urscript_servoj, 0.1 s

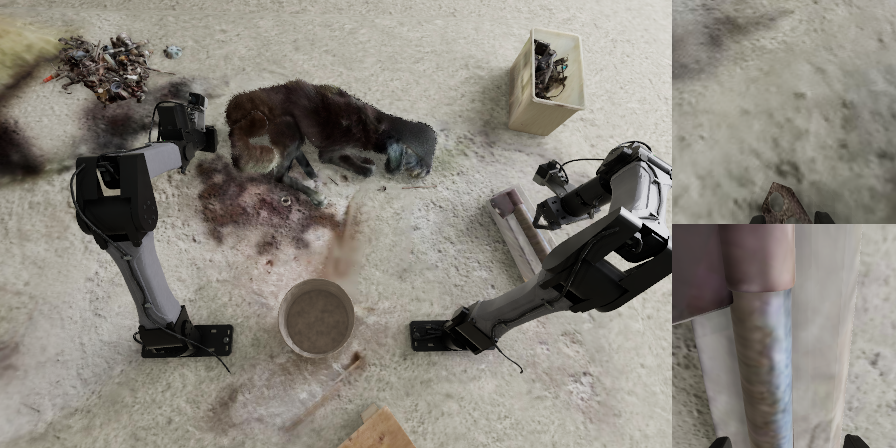R joints -43 108 89 -71 1 -60, 259 -550 106, -1 0 -100, 29 -96 0, 56. L joints 4 130 82 6 9 9, 575 327 13, 73 -10 -67, -16 -99 -2, 25. Camera -8 1 818, 34 -4 -94, -2 -100 4
servoj([-0.7501, 1.8775, 1.5546, -1.2368, 0.0155, -1.0480]) # right
rq_move(100) # right
servoj([0.0711, 2.2745, 1.4282, 0.1117, 0.1557, 0.1578]) # left
rq_move(185) # left

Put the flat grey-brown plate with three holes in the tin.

rq_move(101) # right
servoj([0.0685, 2.2664, 1.4300, 0.0453, 0.1422, 0.1340]) # left
rq_move(199) # left
